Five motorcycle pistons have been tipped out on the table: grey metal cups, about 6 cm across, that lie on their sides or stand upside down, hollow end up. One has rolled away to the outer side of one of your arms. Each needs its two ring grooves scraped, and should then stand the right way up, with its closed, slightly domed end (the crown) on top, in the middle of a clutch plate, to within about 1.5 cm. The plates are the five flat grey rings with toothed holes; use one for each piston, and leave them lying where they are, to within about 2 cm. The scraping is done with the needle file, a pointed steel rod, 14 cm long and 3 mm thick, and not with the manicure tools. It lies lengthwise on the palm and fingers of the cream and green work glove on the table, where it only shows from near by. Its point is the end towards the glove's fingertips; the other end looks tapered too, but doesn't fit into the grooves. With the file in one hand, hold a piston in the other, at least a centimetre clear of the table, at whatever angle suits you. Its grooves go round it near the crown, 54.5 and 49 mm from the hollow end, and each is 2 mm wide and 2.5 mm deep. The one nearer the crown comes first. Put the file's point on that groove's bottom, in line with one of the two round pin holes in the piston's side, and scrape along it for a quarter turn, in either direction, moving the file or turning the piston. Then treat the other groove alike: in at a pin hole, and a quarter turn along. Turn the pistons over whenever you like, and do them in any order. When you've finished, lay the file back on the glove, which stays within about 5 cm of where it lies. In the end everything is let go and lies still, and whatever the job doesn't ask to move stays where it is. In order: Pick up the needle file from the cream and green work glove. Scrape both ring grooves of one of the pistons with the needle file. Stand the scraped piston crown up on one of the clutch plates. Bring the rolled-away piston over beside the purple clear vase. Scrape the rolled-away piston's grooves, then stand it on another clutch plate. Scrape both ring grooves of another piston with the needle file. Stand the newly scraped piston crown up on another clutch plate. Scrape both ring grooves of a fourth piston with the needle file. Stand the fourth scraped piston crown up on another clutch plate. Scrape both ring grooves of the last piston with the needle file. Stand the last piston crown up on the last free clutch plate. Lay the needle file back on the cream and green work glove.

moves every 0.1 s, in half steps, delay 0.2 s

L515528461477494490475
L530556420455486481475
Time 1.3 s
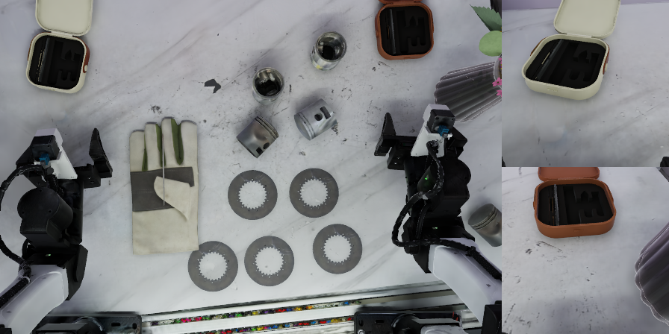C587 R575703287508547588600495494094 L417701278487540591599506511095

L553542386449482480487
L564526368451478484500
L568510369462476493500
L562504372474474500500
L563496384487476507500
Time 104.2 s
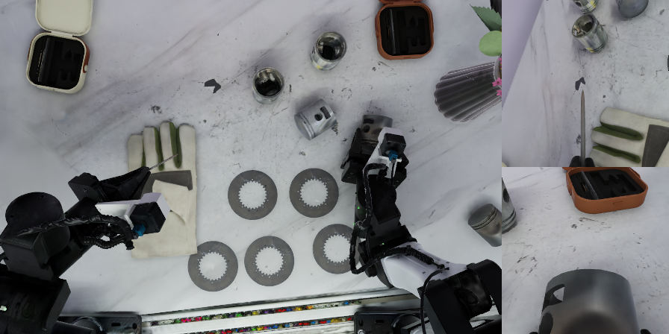C587 R558709281516540590599498483057 L459669259556556562533553422002

R502494398421482484490
R493482353395470486490
R476466336384466493490
R468466319374464498490
R461470302364466500490
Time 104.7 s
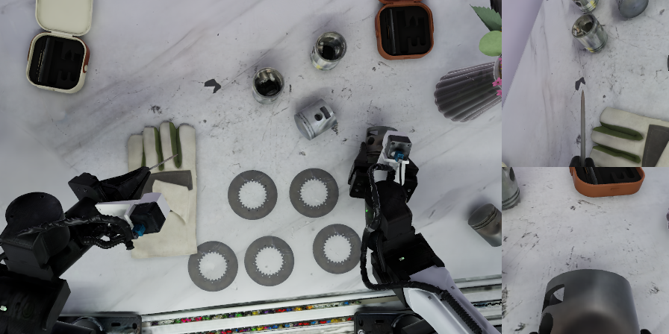C587 R558700271512561578599490492057 L459669259556556562533553422002

R457464294357470503490
R458468292355478503490
R457478294356486501490
R461506304360496495490
R468522317368502492490
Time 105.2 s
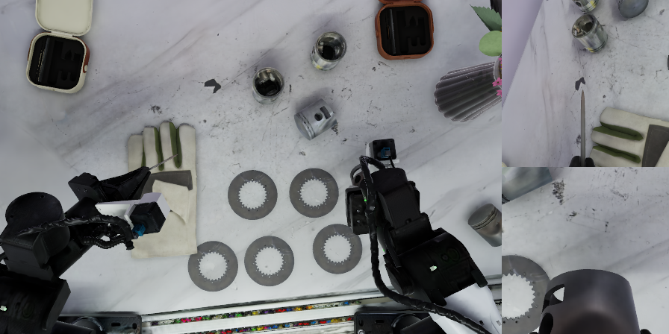C587 R548690249500596527599495516057 L459669259556556562533553422002

R473536356392506490490
R472540394416508492490
R483538429446506494490
R494532451466504495490
R503516464478504496490
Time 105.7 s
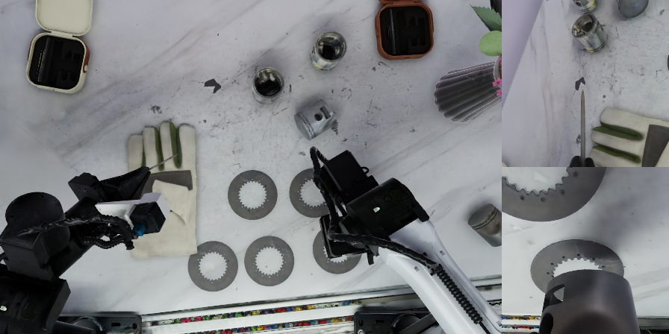C587 R542699229506595471598500519057 L459669259556556562533553422002

R505510466480504496490
R502504470482504497490
R502502468480504496490
R502500468480504494490
R505500466480504494490
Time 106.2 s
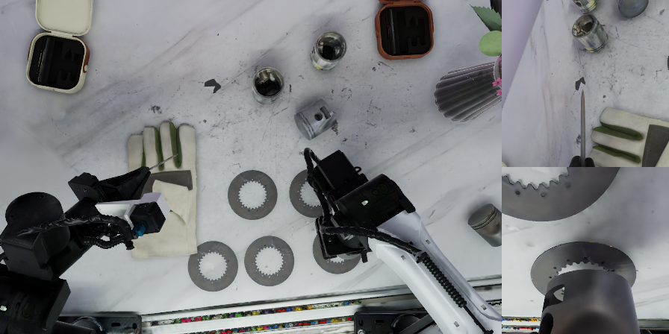C587 R541701229505595470598500518057 L459669259556555562533553422002

R504498468482502495490
R506496474486502497490
R506496480490502497490
R505498488494500498490
R502498494
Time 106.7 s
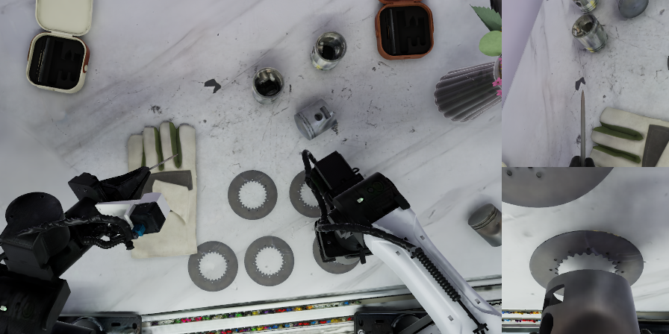C587 R541701225506593463599500517057 L459669259556555562533553422002

R502500500
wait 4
R496512502502500502490
R492522499504500502490
R492530495
R492534495
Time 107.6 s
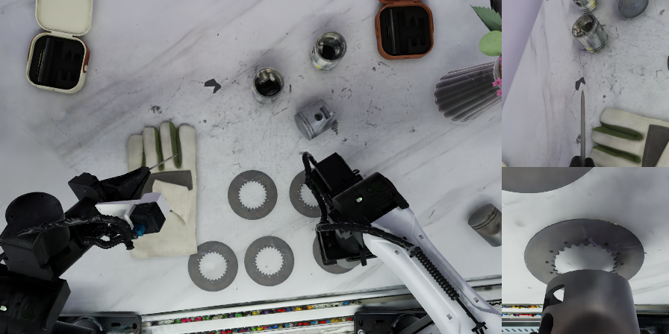C587 R542702224507592461599500517057 L459669259556555562533553422002

R492530501
R492526505504502502490
R491518507
R494514506
R496508506
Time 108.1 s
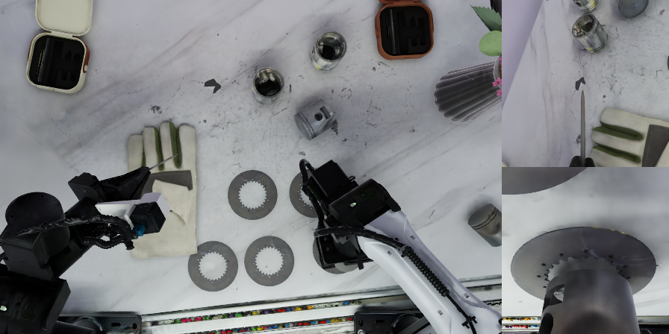C587 R542707222508592461599499517057 L459669259556555562533553422002

R496506506
R494504506504500502529
R494504506504500502529
R494504506504500502526
R496504506
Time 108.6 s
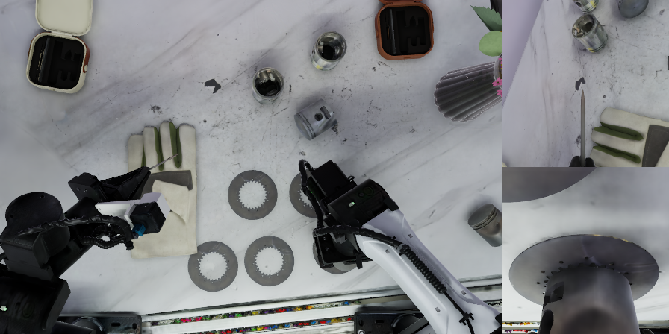C587 R542707222508592461598499517084 L459669259556555562533553422002

R496504506
R498502504
R498500504
hold
hold
